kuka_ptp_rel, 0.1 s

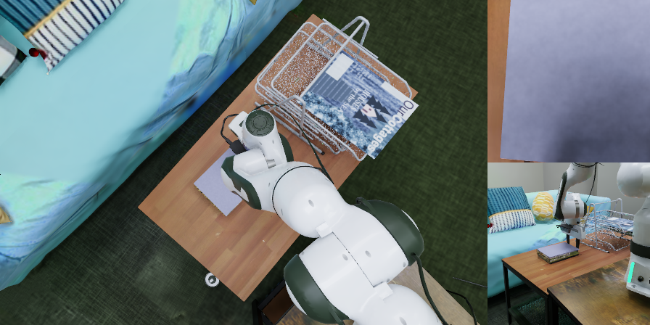R joints -6 50 -6 -105 15 156 -72, 591 -146 16, 0 1 -100, 100 3 0, 75. Camera 456 31 1168, 12 -10 -99, -70 -71 -1

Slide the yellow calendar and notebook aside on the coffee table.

PTP_REL {A1 0.74, A2 0.03, A3 0.30, A4 0.19, A5 -0.48, A6 -0.15, A7 -0.48}
GRIP(76.0)
